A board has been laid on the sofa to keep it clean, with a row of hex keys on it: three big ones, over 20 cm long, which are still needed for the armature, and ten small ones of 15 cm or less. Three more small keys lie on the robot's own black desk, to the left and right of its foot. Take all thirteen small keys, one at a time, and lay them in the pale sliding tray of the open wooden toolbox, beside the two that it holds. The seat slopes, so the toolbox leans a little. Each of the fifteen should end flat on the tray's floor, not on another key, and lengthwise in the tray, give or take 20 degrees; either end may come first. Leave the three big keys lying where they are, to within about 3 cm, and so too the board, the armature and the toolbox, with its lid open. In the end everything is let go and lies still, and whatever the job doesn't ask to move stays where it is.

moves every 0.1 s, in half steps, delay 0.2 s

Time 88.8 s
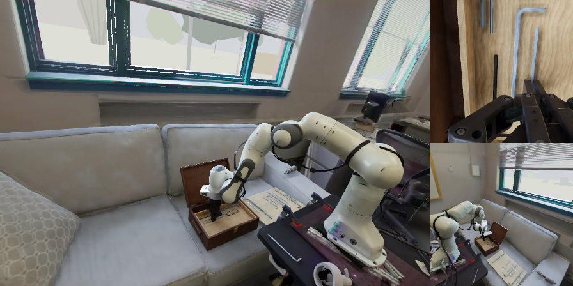C525 R533733475509600496549493413003e589574451

hold
hold
R498502500500500502514
R498502500500500502506
R498502500500500502505
hold
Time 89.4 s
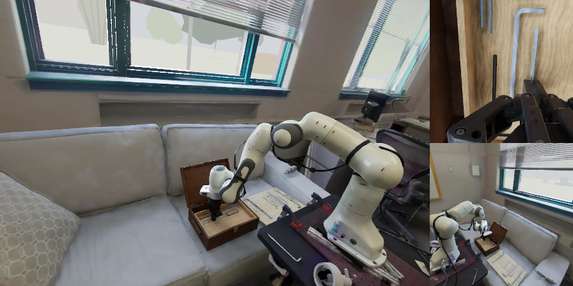C525 R533733475509600496549492413008e589574451

hold
hold
hold
hold
hold
hold
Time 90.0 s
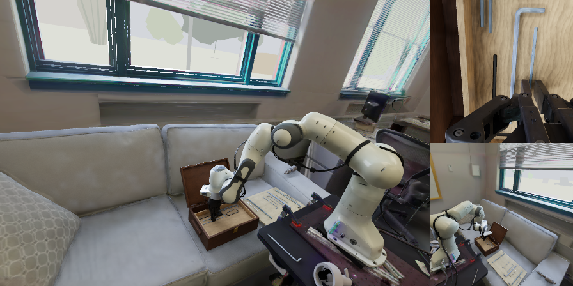C525 R533733475508600496549493413008e589574451

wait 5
R500482502
R498462502
R498424500500504500500
R498388500500508498500
R511344484500522498500
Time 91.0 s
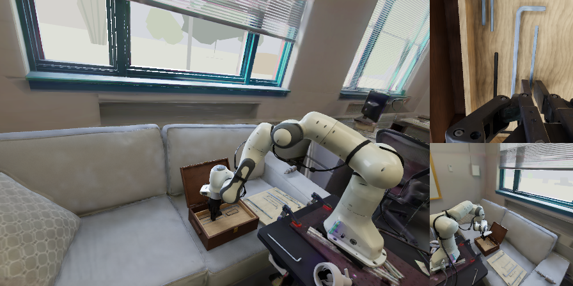C525 R533732475507600497549493413008e590571451

R526314464500536498500
R547298440499550496519
R562292422501556496519
R576294408501564496517
R582300400504570497508
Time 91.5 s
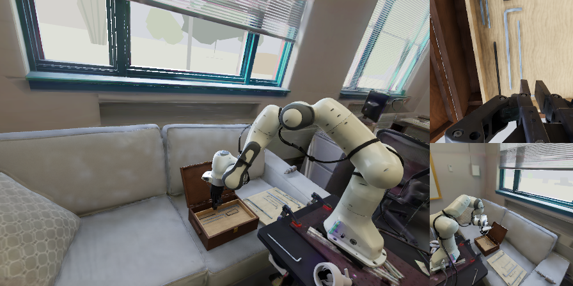C525 R531710475505600496538495408010e591553450

R589308393506574499500
R594316390506578499500
R600332376506580499500
R602346366506580501500
R605380349506578501500
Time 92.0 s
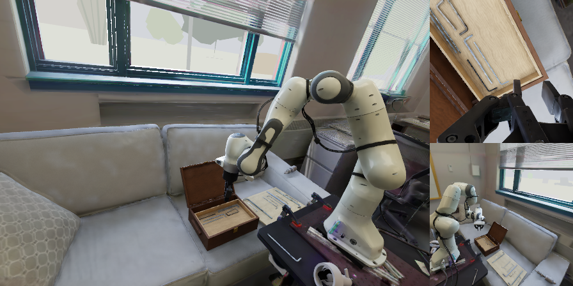C525 R541677459504600495497495400027e602520435

R608410336506578501500
R609442328506574501500
R608462326507572503500
R607474330505564503500
R608480336505558503500
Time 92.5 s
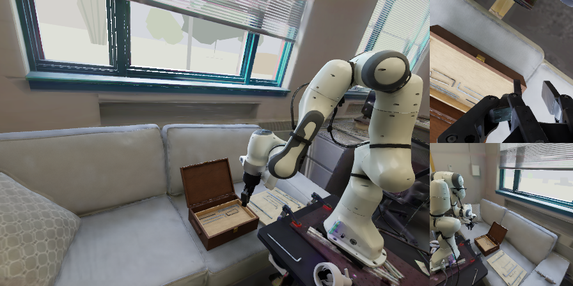C525 R560658427502600497447499415027e622500415

R600488354505546503500
R592494368505536503500
R575506395505522503500
R563516418503512504500
R544522446502508502500
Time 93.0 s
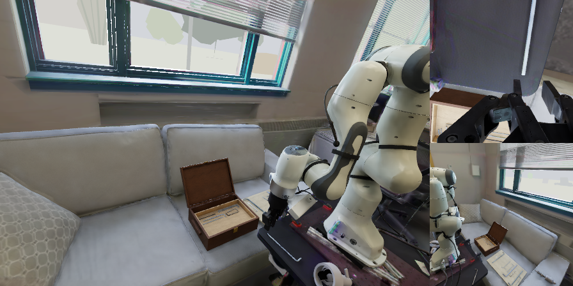C525 R580658398501600499424500435027e632495405

R530528468
R513528483
R502528491
R495522495
R487516496
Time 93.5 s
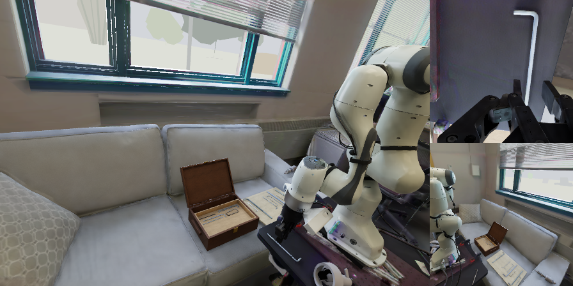C525 R589661389500600499422499438027e630495404

R483510497
R483508497
R484506499
R485506499
R487506498
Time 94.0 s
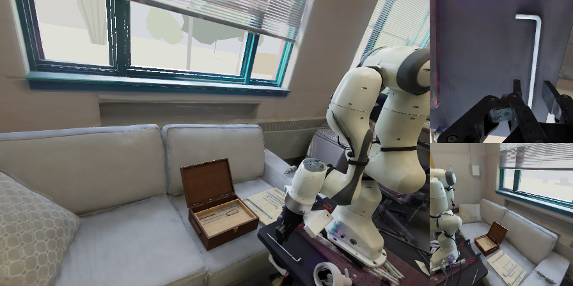C525 R589663389501600499421500438027e627497403

R492504500
R496504501
hold
hold
hold
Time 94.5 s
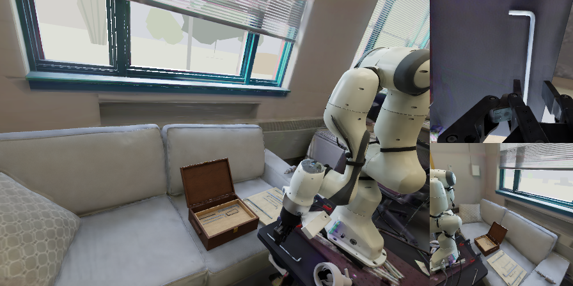C525 R587663388500600499421500439027e625497403

R502498502
R502498502
R502498502
R500498502
R500498502
R500496502
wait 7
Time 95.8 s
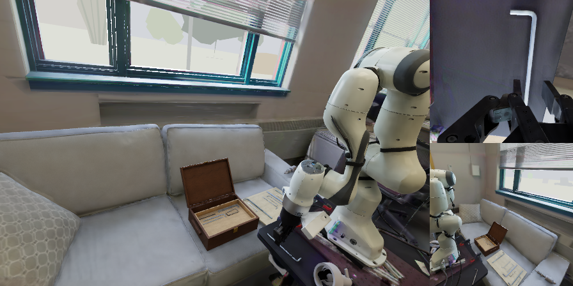C525 R588664388501600500421501438027e625497403

hold
hold
R504502501
R504502501
R504502501
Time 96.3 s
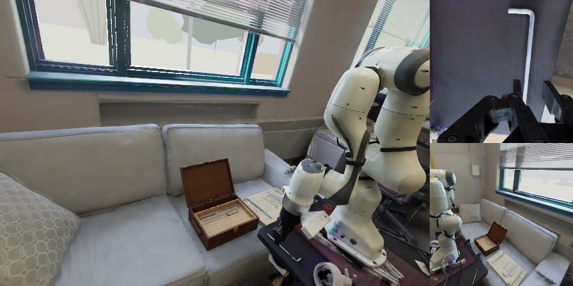C525 R587663388500600500421500439027e625497403

R506506501498498500500
R508510500
R506514501
R503516495
R502520489
R502522487
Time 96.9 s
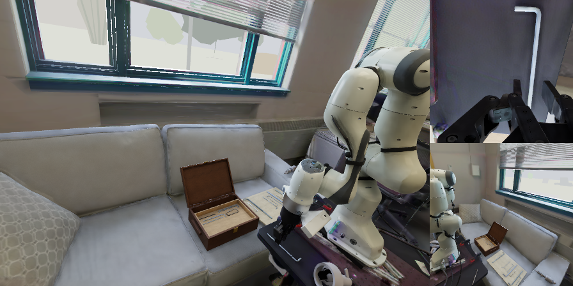C525 R588663390501600501421501439027e625497403

R500524488
R498524488
R496522489
R492522489
R490522492
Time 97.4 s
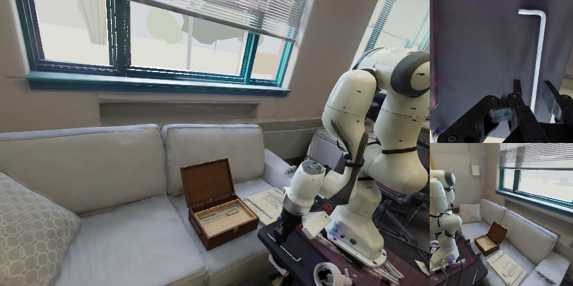C525 R589665390501600500421501438027e623498401

R490522492
R490522492
R490522492
R490522492
R490522492
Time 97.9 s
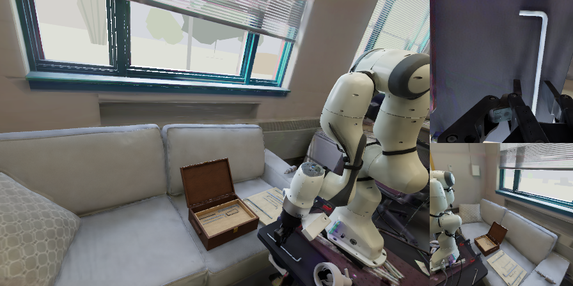C525 R590667390501600500421501438027e620500399

R491522494
R491522494
R500500500
hold
hold
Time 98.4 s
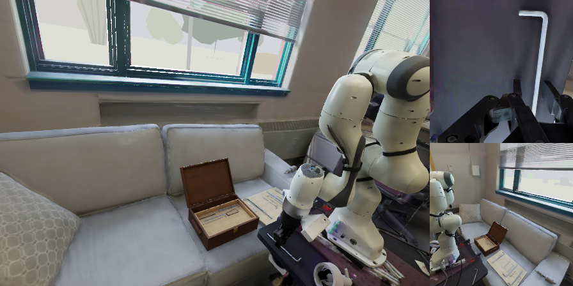C525 R589668389501600500421500438027e619500398

hold
R500500500500500500473
R500500498500500500473
R497500496500500500475
R498502498500500500484
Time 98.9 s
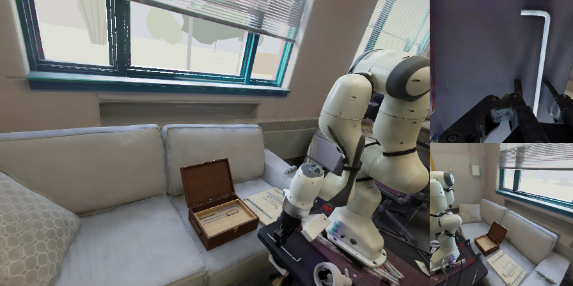C525 R590668390501600500422500438020e619500398

R498496500500500500493e507496505
hold
hold
hold
hold
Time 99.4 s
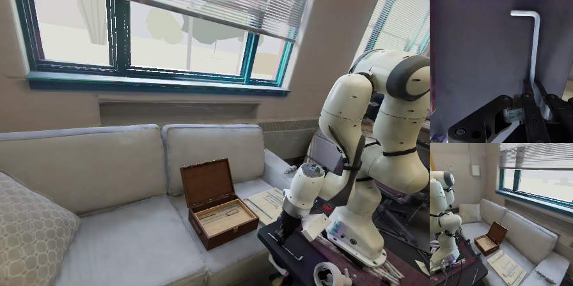C525 R590667390500600500421500438004e619500398

hold
hold
hold
hold
hold
hold
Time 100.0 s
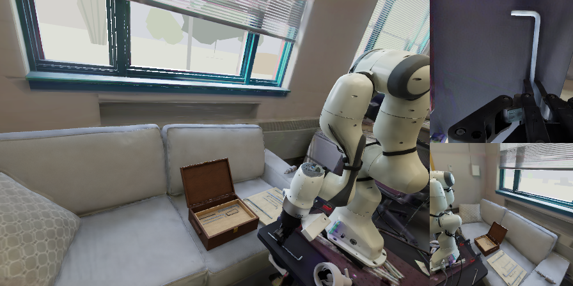C525 R589667390500600499421500438004e620500399

hold
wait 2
R500482500
R500464500
R479444516500498500496
R460428534498496502496
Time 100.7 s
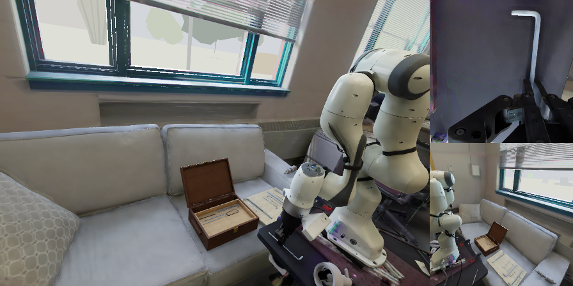C525 R590666389501600500422501438004e622499400

R434432578498482502496
R417444614498470502496e558480527
R406464643498458502496
R398482655496452501496
R397498659496446499496
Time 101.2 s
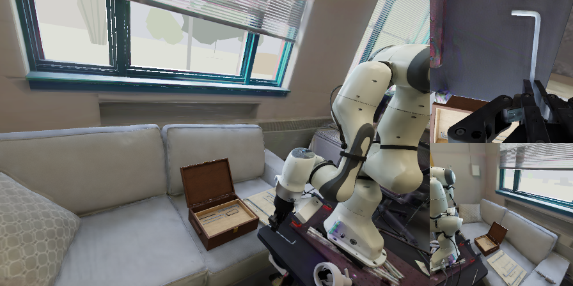C525 R583658397502600499425501434004e634494405

R397510659497442496496
R399528659497438496496
R401542660497434495496
R417572659497432495496
R429600659497430495496
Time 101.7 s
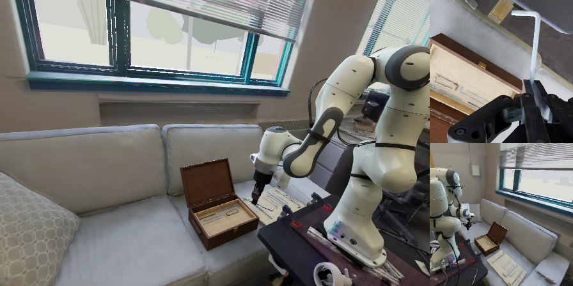C525 R567652427500600498452498412004e632495412

R451634646495430493496
R466658635495430493496
R479676622495432495496
R486686615497432496496
R491694608498436500496
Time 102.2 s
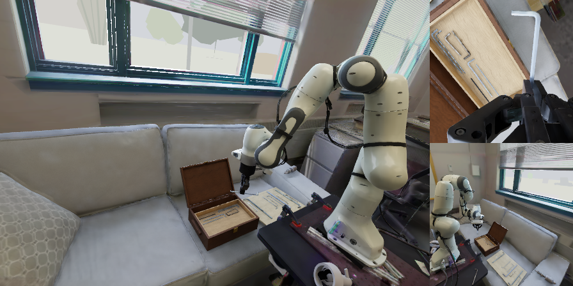C525 R559665458505600496497496400004e615507429

R494698603498438500496
R497702596498442502496
R495706591498446502496
R494696573499458504496
R491686557501468504496
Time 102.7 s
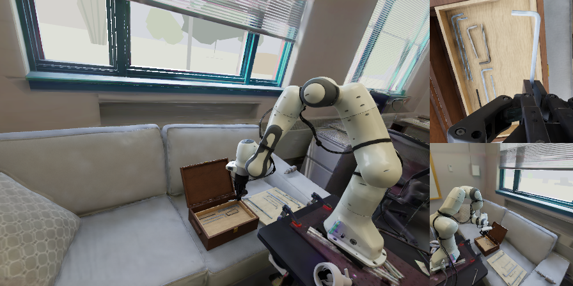C525 R562690475509599495532492405004e604527447

R488664533501478504496
R485644515503486504496
R487620509503490505496
R493600507505494505496
R500582508505494505496
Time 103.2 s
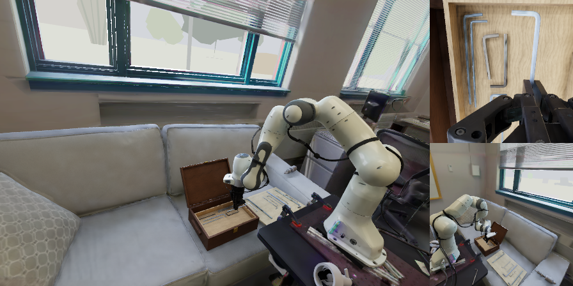C525 R564718485510599494548490413004e600551459

R504570509505494503496
R504560507505494503496
R503554505505494503496
R501548504505496503496
R500544502505496503496
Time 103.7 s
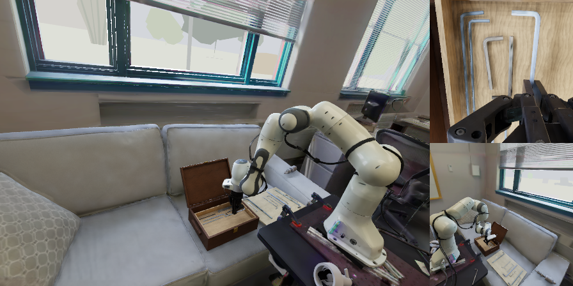C525 R564726486510599494549490413004e599560461

R500542502505496503496
R500540500505496503496
R502538500505496503496
R502536500505496503496
R502536500505496503496
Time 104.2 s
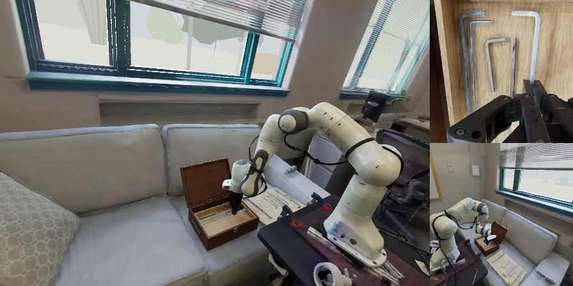C525 R564727486509599494548490413004e599562461

R502534500
R502526498
R498514500
R496502501
R496494501
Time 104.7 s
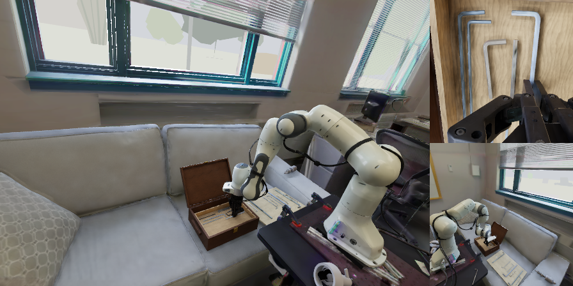C525 R565732486508600496551492414004e599565462

R498496500
R502496498
R502496498
R504496497
R504496497
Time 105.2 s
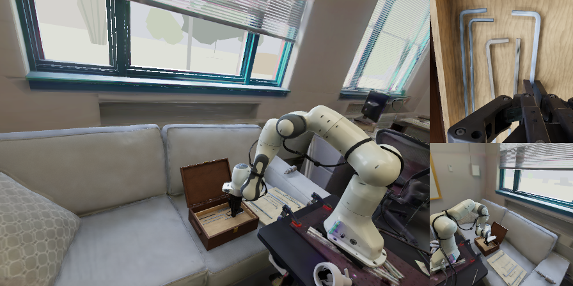C525 R564732486508600496550493414004e598566462

R504496499
R504496499
R504496497
R502496498
R502496498
R502496498
R502496498
R502496498
R502496498
R502496498
R502496498
R500496498
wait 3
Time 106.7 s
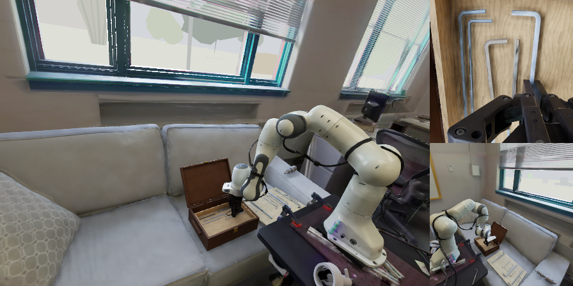C525 R564732486508600497550493414004e598566461

R500500498498500500514
R500502498498500500505
R500502500498500500505
hold
hold
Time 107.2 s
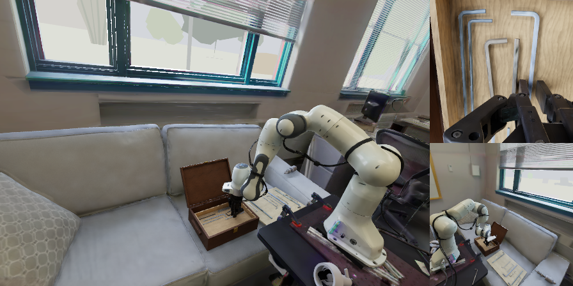C525 R564732486508600497550493414011e598565461

hold
hold
hold
hold
hold
hold
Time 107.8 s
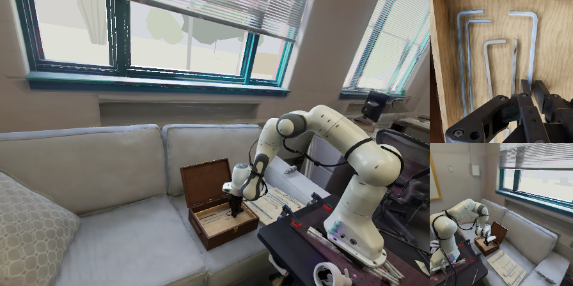C525 R565732486508600496550492414009e598565462

hold
hold
hold
hold
hold
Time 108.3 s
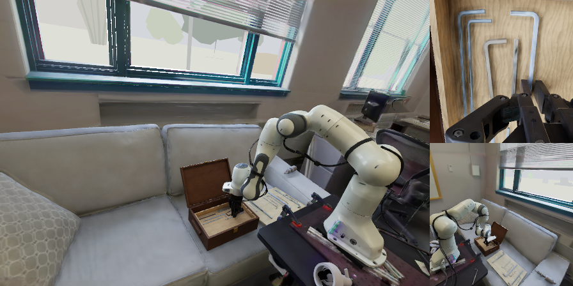C525 R565732486508600496550492414009e599565462

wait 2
R500482500
R498464500
R501426504502506500500
R505392507500514498500
R551380531499534496500
R594380555499554496500
R637410575499574496510
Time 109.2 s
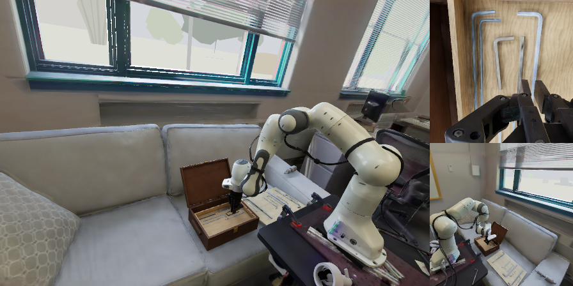C525 R563727488507600497550493414009e599561462

R664442586500586498510
R672472588500596498508
R668494587500602498500
R658508589502606498500
R648516591504608497500
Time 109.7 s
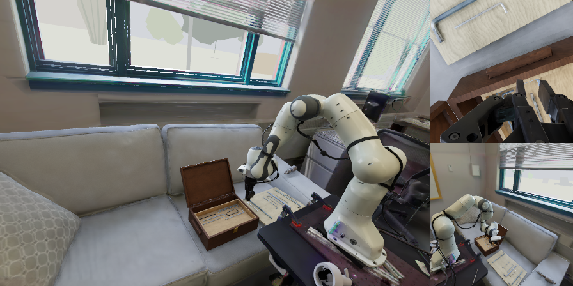C525 R588712506507599493505493400019e615547470

R643528594504604497500
R638542601503602495500
R635560604501592496500
R633576608502586498500
R617592595502568498500
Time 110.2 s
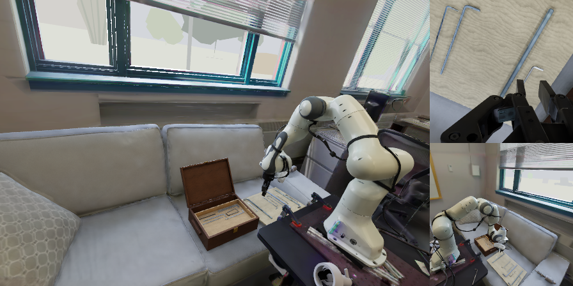C525 R618714524504599490445494417019e631550479

R602606584502552498500e543624530
R569612562502532498500
R543612544504520499500
R516600529504510499500
R506584519502506500500
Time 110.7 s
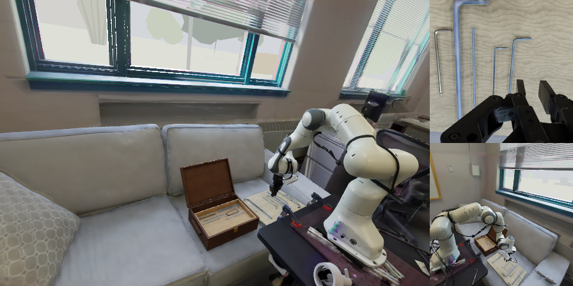C525 R640727538501599489420494440019e643564485

R501562516
R501546514
R502530512502506500500
R502520510502506500500
R504514507502506500500
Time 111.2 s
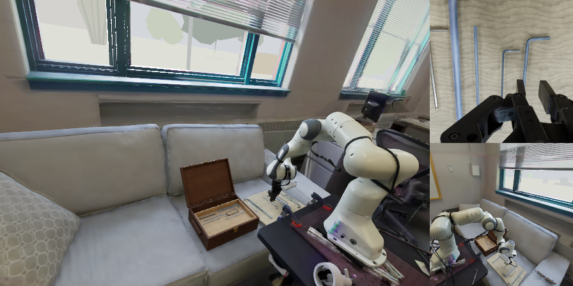C525 R641738540501599489419494441019e644576485

R503512505
R503512504
R504512501
R504508501
R502506502
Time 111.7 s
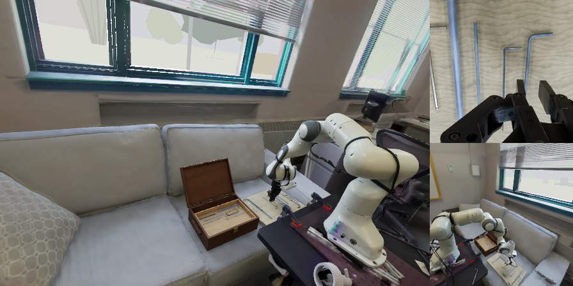C525 R641739541500599490418494443019e644578485

hold
hold
hold
hold
hold
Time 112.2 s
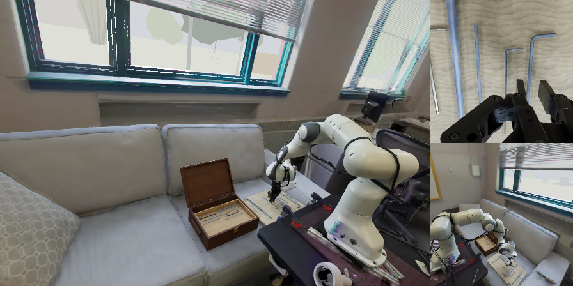C525 R642741541500599490418495443019e644580485

hold
hold
hold
hold
hold
hold
